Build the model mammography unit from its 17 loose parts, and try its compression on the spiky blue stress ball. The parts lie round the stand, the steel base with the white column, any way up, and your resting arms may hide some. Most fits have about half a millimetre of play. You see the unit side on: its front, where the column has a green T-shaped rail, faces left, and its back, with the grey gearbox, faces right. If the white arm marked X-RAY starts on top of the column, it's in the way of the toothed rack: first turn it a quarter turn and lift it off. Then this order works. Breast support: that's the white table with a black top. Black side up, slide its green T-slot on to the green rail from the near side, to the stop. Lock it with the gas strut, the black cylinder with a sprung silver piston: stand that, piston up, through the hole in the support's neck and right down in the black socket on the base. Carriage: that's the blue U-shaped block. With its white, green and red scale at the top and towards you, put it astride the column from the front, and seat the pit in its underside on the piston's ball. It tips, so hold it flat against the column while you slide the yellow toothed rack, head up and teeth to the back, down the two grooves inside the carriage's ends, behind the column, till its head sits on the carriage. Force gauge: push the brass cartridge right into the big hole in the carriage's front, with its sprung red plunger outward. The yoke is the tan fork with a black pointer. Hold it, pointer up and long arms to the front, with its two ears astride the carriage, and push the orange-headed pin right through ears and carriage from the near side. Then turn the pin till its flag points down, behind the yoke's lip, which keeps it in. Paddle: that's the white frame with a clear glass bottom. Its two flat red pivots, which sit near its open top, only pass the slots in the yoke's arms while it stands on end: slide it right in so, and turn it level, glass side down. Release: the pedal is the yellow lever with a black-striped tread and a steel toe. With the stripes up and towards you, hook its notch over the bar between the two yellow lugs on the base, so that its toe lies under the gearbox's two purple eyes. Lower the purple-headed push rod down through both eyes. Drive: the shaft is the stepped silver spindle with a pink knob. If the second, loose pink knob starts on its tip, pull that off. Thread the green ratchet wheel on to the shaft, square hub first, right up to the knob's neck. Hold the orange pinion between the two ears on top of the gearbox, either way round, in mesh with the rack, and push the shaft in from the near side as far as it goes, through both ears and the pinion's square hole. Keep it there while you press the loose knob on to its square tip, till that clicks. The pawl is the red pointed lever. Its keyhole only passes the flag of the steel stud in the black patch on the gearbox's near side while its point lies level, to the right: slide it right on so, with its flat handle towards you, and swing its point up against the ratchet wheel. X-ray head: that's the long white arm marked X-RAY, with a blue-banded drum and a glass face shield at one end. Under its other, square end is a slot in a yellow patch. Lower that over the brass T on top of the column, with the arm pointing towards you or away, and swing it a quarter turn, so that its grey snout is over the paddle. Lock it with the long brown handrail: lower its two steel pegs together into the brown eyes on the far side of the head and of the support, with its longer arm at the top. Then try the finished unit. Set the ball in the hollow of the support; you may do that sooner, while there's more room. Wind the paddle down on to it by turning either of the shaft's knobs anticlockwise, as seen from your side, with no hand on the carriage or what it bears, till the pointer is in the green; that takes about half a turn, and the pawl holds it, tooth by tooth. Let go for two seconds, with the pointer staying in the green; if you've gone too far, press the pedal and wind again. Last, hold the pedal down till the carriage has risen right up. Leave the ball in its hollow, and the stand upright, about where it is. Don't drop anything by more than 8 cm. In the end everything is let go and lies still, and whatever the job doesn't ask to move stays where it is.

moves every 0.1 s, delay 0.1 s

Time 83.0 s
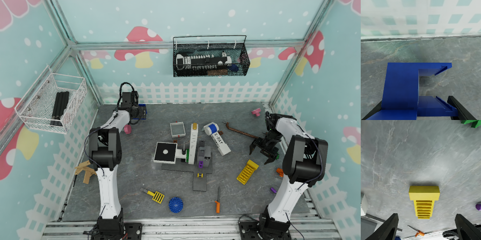C550 R596709358482597482573501432077 L437701431501572570600500499079

L523498472502492500490
L525499471502493500490
L525498469502493499490
L523498469502492499490
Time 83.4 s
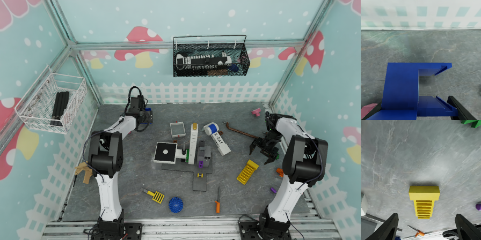C550 R596709358482597482573501432077 L447700422498571570600500502079

L522498469502492500490
L522498469502491500490
L521500469501492500490
L519505469501492500490
